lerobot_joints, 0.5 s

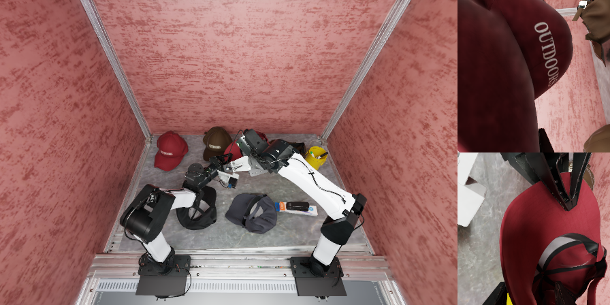R joints 47 103 114 -71 20 -66, 327 -31 294, 58 10 -81, 76 29 58, 38. L joints -25 97 38 66 21 89, 387 48 246, 67 -73 11, 11 -5 -99, 8. Camera -117 60 890, 63 -1 -77, 1 -100 1
{"right_j1.pos": 47.1, "right_j2.pos": 102.6, "right_j3.pos": 114.1, "right_j4.pos": -71.3, "right_j5.pos": 20.4, "right_j6.pos": -65.9, "right_grip.pos": 42, "left_j1.pos": -24.8, "left_j2.pos": 96.7, "left_j3.pos": 38.5, "left_j4.pos": 65.8, "left_j5.pos": 21.1, "left_j6.pos": 89.4, "left_grip.pos": 9}

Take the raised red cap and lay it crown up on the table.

{"right_j1.pos": 48.6, "right_j2.pos": 102.6, "right_j3.pos": 118.8, "right_j4.pos": -77.6, "right_j5.pos": 21.8, "right_j6.pos": -65.1, "right_grip.pos": 43, "left_j1.pos": -24.9, "left_j2.pos": 96.4, "left_j3.pos": 38.4, "left_j4.pos": 65.9, "left_j5.pos": 21.0, "left_j6.pos": 87.8, "left_grip.pos": 0}
